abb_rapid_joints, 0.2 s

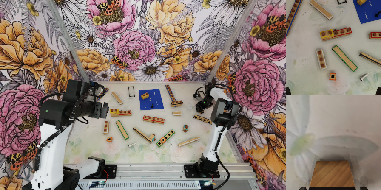R joints -16 131 106 -65 0 -42, 426 -427 18, 1 0 -100, 44 -90 0, 58. L joints -12 68 107 -93 -1 -2, 214 263 363, 58 -11 -81, -18 -98 0, 92. Camera -124 54 866, 64 -1 -77, -1 -100 1
T_ROB_R: MoveAbsJ [-16.1,131.3,106.4,-64.7,-0.5,-42.4], vmax, fine, tool0;
T_ROB_R: g_MoveTo 58.5;
T_ROB_L: MoveAbsJ [-12.3,68.3,107.3,-92.9,-1.3,-1.5], vmax, fine, tool0;
T_ROB_L: g_MoveTo 92.2;

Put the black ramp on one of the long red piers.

T_ROB_R: MoveAbsJ [-16.2,131.0,106.6,-64.9,-0.9,-42.4], vmax, fine, tool0;
T_ROB_R: g_MoveTo 15.2;
